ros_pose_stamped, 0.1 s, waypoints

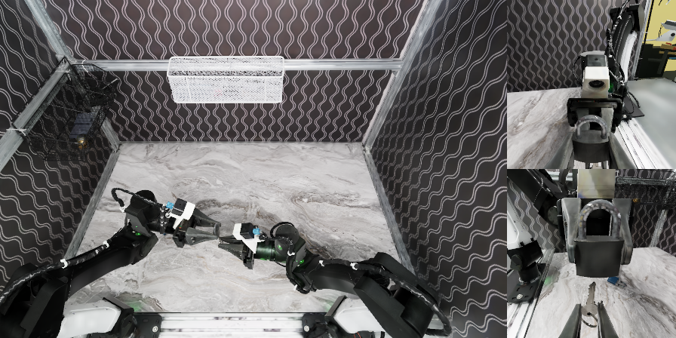R 181 17 194, 17 98 -4, 98 -17 0, 15. L 191 40 251, -18 -98 0, -98 18 -1, 32. Camera -121 -66 892, 63 0 -78, 0 -100 0
right_pose: {position: {x: 0.1808, y: 0.0173, z: 0.1938}, orientation: {x: -0.552, y: -0.464, z: -0.532, w: 0.445}}
right_gripper: {position: 0.0153}
left_pose: {position: {x: 0.1907, y: 0.0402, z: 0.2506}, orientation: {x: 0.453, y: -0.545, z: 0.454, w: 0.540}}
left_gripper: {position: 0.0320}

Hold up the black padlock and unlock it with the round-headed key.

right_pose: {position: {x: 0.1807, y: 0.0173, z: 0.1974}, orientation: {x: -0.545, y: -0.468, z: -0.532, w: 0.449}}
right_gripper: {position: 0.0000}
left_pose: {position: {x: 0.1914, y: 0.0401, z: 0.2499}, orientation: {x: 0.450, y: -0.545, z: 0.455, w: 0.541}}
left_gripper: {position: 0.0000}
